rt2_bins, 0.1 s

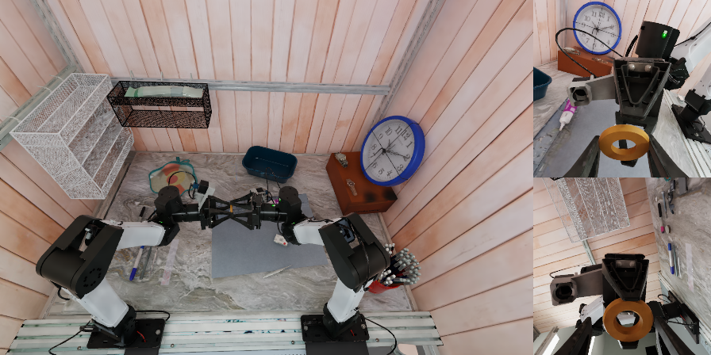R 307 5 196, 10 99 -4, -28 -1 -96, 58. L 311 21 190, 11 -99 -5, -95 -12 30, 43. Camera -105 -59 853, 64 -5 -77, -3 -100 4

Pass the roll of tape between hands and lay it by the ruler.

0 128 127 128 128 128 128 93 128 129 128 128 128 128 153
